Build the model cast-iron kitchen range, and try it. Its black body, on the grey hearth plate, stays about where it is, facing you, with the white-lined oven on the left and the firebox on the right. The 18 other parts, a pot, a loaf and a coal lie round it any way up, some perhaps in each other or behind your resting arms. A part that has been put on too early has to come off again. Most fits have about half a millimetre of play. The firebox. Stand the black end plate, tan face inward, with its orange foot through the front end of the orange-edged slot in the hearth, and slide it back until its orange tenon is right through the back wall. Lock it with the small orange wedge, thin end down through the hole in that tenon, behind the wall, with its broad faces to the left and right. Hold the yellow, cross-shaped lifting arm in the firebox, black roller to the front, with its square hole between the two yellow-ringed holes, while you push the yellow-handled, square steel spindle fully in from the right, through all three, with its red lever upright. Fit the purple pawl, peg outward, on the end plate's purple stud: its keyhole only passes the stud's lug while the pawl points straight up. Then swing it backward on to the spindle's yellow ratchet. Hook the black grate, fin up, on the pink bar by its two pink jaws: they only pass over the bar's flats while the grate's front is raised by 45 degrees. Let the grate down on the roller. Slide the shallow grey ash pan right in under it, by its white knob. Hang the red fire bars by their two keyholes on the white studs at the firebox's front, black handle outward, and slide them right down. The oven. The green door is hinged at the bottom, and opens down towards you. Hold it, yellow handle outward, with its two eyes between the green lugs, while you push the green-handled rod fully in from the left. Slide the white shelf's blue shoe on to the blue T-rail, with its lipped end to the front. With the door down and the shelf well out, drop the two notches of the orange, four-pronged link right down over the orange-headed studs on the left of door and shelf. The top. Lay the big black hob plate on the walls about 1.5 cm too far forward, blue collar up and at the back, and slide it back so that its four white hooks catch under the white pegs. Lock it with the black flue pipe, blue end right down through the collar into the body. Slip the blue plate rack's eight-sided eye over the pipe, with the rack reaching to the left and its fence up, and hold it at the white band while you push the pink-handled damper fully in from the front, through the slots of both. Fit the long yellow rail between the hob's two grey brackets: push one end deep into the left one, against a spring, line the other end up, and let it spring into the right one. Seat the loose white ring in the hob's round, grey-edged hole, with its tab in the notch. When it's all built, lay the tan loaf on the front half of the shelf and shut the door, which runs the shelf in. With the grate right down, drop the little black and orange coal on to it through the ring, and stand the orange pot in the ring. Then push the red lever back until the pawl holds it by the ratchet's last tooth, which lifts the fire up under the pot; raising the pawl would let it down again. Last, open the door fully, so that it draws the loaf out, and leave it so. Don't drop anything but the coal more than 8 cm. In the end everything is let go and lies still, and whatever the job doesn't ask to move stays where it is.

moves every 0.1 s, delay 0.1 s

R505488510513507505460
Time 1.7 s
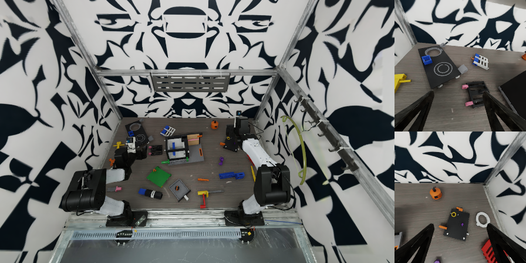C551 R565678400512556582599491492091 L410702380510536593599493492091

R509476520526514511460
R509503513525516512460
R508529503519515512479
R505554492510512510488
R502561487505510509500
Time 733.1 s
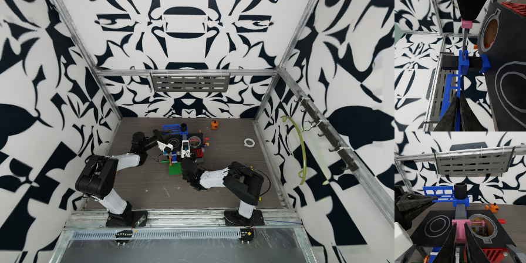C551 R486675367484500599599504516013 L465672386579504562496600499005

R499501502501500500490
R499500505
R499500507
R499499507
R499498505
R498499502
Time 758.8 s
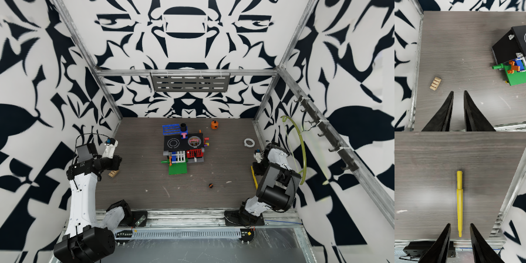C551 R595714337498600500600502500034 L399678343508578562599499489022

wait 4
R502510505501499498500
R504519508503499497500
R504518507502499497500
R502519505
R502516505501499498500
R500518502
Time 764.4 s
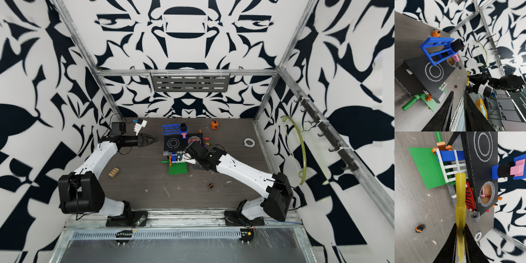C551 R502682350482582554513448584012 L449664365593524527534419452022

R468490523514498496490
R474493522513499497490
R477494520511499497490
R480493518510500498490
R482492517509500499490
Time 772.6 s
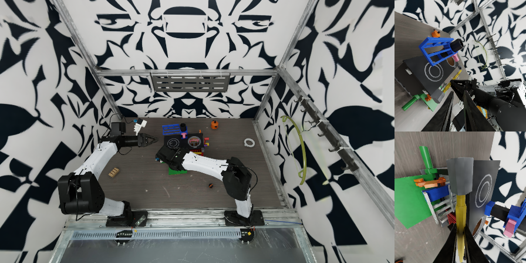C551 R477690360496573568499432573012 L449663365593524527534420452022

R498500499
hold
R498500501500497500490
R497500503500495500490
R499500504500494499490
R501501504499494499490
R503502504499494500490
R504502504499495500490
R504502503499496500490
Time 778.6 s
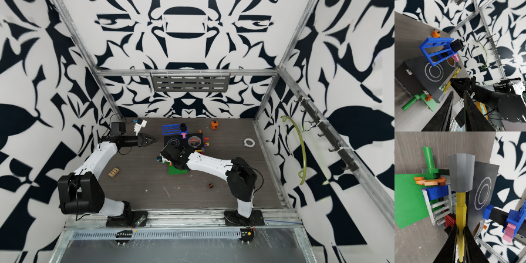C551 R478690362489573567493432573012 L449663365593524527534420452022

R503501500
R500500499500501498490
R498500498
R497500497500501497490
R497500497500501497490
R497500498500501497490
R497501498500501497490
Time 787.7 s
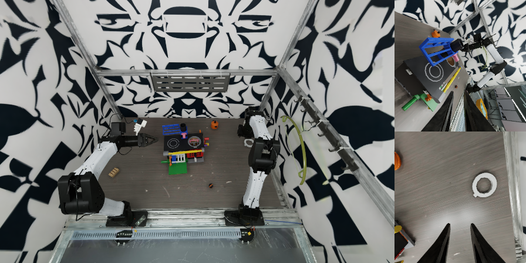C551 R582702396502598521593506464035 L449663365593524527534420452022

R541527500499537499500
R532521499499531498500
R526519498499527497500
R521517497499524497500
R520515497500521496500
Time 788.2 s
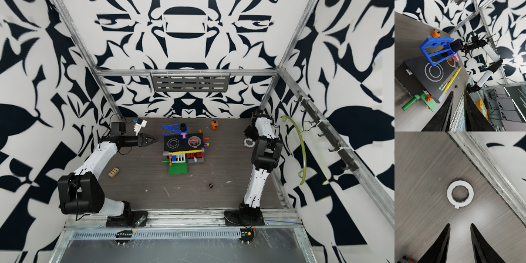C551 R596708396512597520570505429035 L449663365593524527534420452022

R518513498500519496500
R517514498500517496500
R512519494498512498500
R508523492496508499500
R505524490494505500500
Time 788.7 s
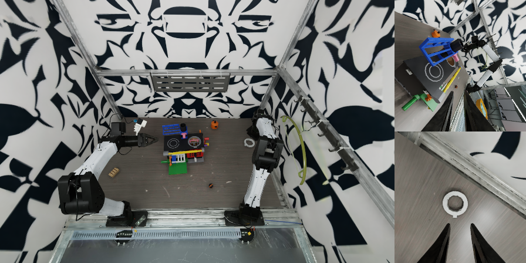C551 R601708398521595521556507417035 L449663365593524527534420452022

R503522490494503500500
R502520490494502500500
R502519490494502500500
R501518490494501500500
R501518490494501501500
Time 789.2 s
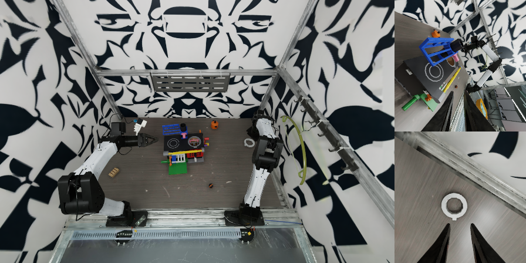C551 R602709398522595521553506416035 L449663365593524527534420452022

R501516491494501501500
R501511494496501501500
R500505496
R500500498
R499498499
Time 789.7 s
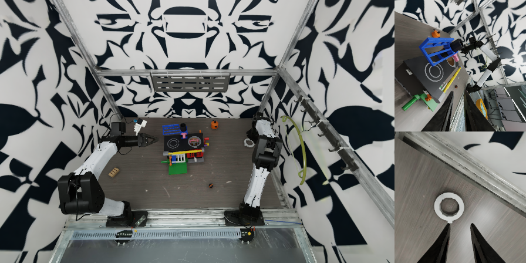C551 R602714396521596516552503415035 L449663365593524527534420452022

R500497500
R499497500
R500497500
R500498500
R500498500
R500498500
R499498500
R500498500
R500498500
R500498500
R500498500
R500498500
R500498500
R500498500
R502507505502498500500
R505516510503497500500
R505515509503498500500
R505520508501498501500
R504525506
R503530504498497502500
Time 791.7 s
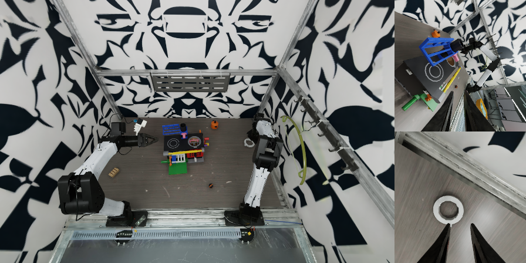C551 R604715397522596518552504415035 L449663365593524527534420452022

R501528502498497502500
R500526502498497502500
R500523503498498502500
R500523503499498502500
R500524503498498502500
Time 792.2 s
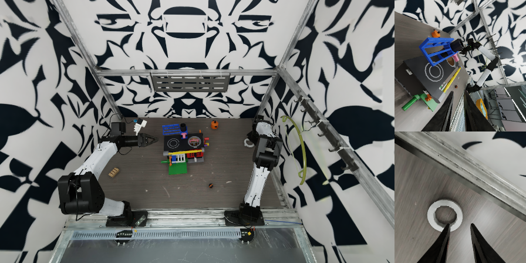C551 R605721397522596516552503415035 L449663365593524527534420452022

R500523502498498502500
R500523503498498502500
R499520503499498502500
R499517503499498502500
R498514503499498502500
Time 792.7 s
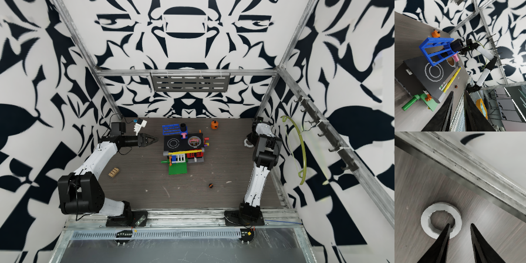C551 R606724397522596515551502414035 L449663365593524527534420452022

R498514502499497502500
R498514502499497502500
R498514502499498502500
R498513501
R498508500
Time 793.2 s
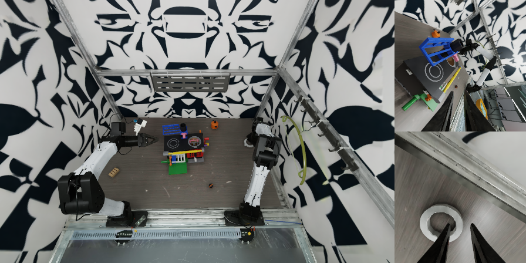C551 R606726397521597515552502415035 L449663365593524527534420452022

R499503501
hold
hold
R498498500
R497497500501499499500
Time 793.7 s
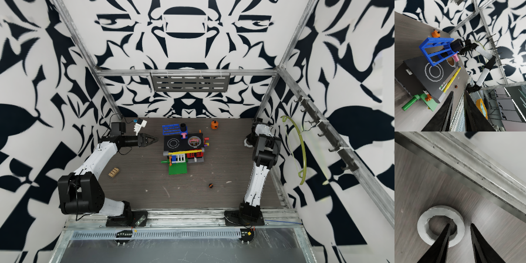C551 R606728398520597515553503415035 L449663365593524527534420452022

R497497500
R497496500
R499494501
R499494501
R499494501
R498494501
R499494500
R500494500
R500494501
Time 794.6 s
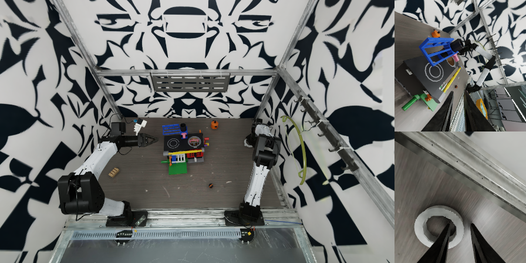C551 R605729397520597515553502415035 L449663365593524527534420452022

R500494501
R500494501
R500494501
R500495501
R500496500
hold
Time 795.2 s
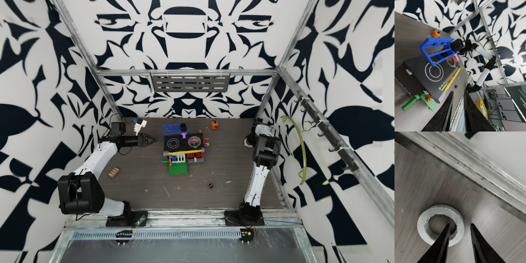C551 R606728397520597516553503415035 L449663365593524527534420452022

hold
hold
hold
R500501499499500500465
R500501499499500501465
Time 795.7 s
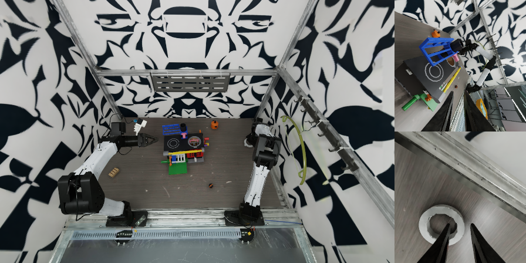C551 R606727397520597516553503415025 L449663365593524527534420452022

R500501500499500501486
R500501500499500501489
R500501500499500501489
R500501500500500500489
hold
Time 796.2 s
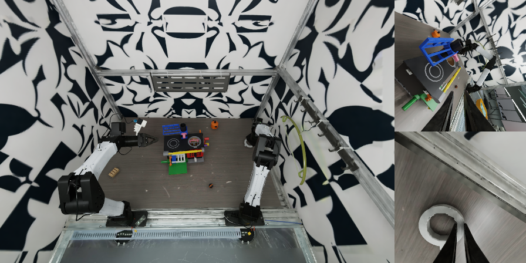C551 R605727397520597516553502415012 L449663365593524527534420452022

R500501502
R500501502
R500501502
R500501502
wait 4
R500491491496503500490
R499481481492506500490
R492473478490508499490
R485469477490510497490
R478468478491509496490
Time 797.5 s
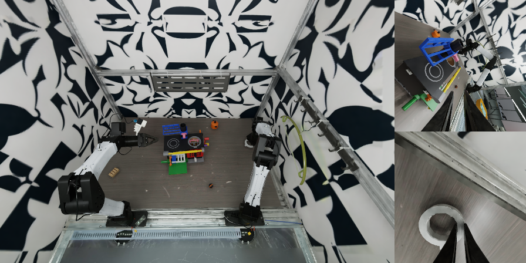C551 R605724394521597510551498414012 L449663365593524527534420452022

R474466480491508495490
R477464480492507494490
R481464479493508494490
R484466474492508493490
R485466472492508493490
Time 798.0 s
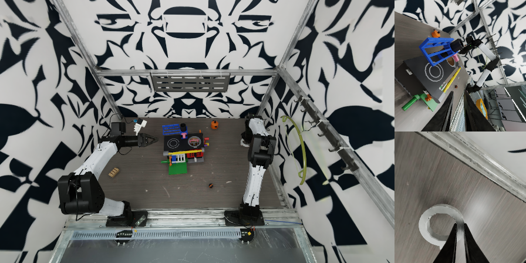C551 R594715390526597500546487412012 L449663365593524527534420452022

R484463466490509491490
R484460460487510489490
R480453463490510486490
R477449468494509484490
R471446485505508483490
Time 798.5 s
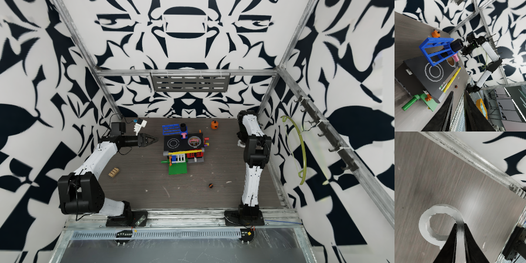C551 R585705383535593489539475411012 L449663365593524527534420452022

R467445500515507483490
R458444510522504485490
R451444514526502488490
R444445511526498492490
R440447508524496496490
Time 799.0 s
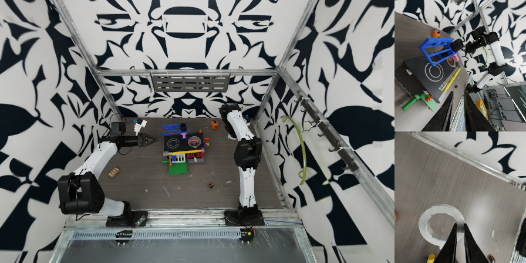C551 R564688388547588510538490408012 L449663365593524527534420452022

R436453500519490499490
R433458495515485501490
R431470485505476502490
R428476480499468503490
R440484477493465501490
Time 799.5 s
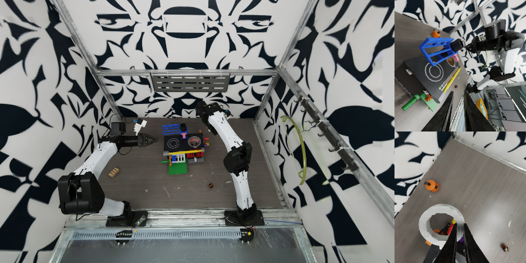C551 R532674389538584539559510420012 L449663365593524527534420452022

R451492476488465500490
R468500478485468498490
R478505480484470498490
R487514480482472496490
R490518480482473495490
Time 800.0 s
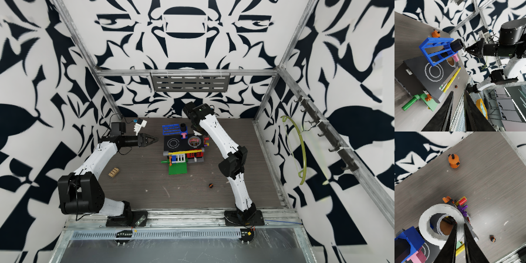C551 R513670384519588543586506449012 L449663365593524527534420452022

R494518481482475495490
R497517482483476496490
R499515483484478497490
R502516482484480496490
R504513483485481497490
